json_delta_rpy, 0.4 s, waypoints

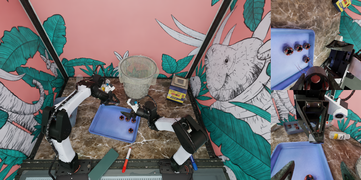R 321 10 170, 42 89 -16, 91 -42 6, 80. L 341 69 191, -4 -75 -66, -8 -66 75, 35. Camera -125 -23 900, 63 -4 -77, -1 -100 4

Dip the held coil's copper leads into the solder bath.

{"left": {"position": {"x": -2.0, "y": -6.5, "z": 10.4}, "rotation": {"roll": -3.2, "pitch": 0.1, "yaw": -1.0}, "grip": 0.24}}
